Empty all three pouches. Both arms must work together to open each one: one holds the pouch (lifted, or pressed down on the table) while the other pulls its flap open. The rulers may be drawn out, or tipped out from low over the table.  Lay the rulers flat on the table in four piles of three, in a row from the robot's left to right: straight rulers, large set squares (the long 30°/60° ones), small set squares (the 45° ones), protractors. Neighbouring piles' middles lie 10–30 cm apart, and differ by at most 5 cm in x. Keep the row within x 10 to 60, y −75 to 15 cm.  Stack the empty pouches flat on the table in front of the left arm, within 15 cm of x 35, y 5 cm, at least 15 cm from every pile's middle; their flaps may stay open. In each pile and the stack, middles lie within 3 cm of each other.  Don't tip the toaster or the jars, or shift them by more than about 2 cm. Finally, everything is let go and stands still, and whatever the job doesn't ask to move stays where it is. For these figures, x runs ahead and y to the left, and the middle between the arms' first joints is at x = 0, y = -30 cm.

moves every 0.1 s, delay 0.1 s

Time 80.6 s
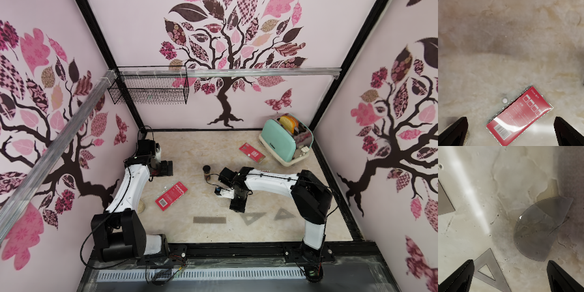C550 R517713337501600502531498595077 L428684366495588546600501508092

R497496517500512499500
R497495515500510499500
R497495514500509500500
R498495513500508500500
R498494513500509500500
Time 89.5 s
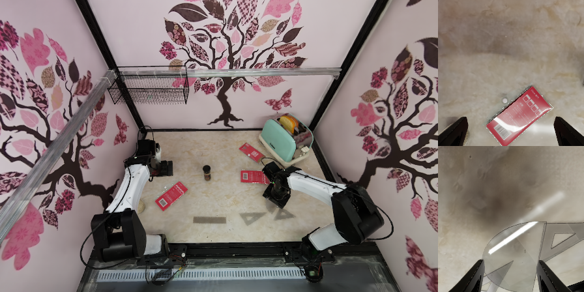C550 R563713335499600498574499433055 L428684366495588546600501508092

R539499490500516498500
R540498489499517498500
R542498488499519498500
R534499489498515498500
R533499488498515498500
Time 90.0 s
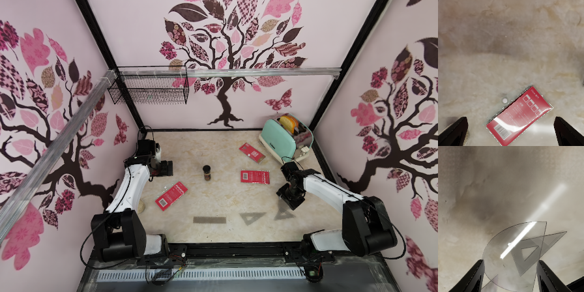C550 R579712334498600500554501416055 L428684366495588546600501508092

R534499488498517498500
R539500487498521498500
R542499486498522498500
R540499486497522498500
R540499485497522498500
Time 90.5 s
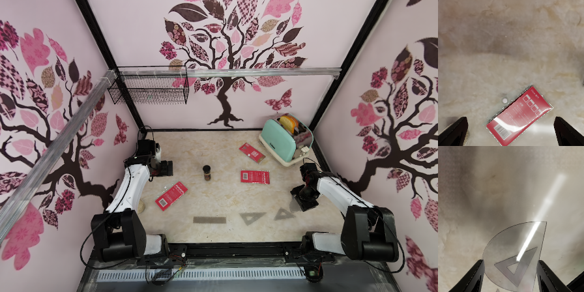C550 R591711331498600501532501405055 L428684366495588546600501508092

R537501486497522498500
R535502487498521498500
R523502490498514498500
R516509492498508498500
R511516494497504498500
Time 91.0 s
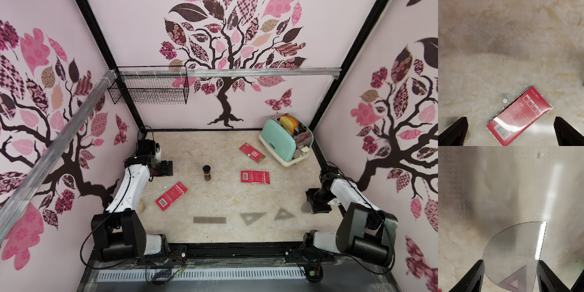C550 R606711327498600501501501400055 L428684366495588546600501508092

R509516495497503498500
R508516496498502498500
R507514498
R505515498
R505514498
